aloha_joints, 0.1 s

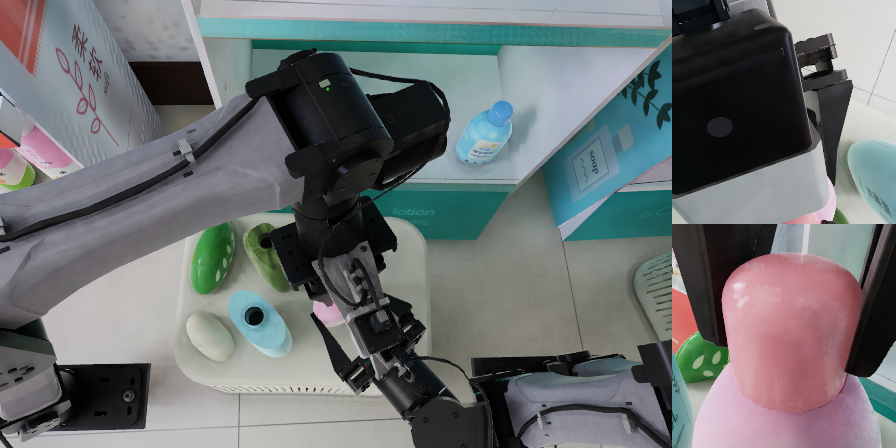R joints 99 88 10 65 59 10, 97 -29 118, 77 62 -14, 63 -78 4, 60. L joints -63 111 109 -90 25 96, 101 -25 189, -38 -14 -91, -37 93 1, 28. Camera 5 9 703, 31 -6 -95, -2 -100 5
[-1.102, 1.943, 1.903, -1.569, 0.430, 1.667, 0.30, 1.720, 1.540, 0.168, 1.135, 1.032, 0.171, 0.66]

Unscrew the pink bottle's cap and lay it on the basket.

[-1.114, 1.749, 1.665, -1.311, 0.401, 1.199, 0.00, 1.721, 1.541, 0.169, 1.127, 1.038, 0.177, 0.21]
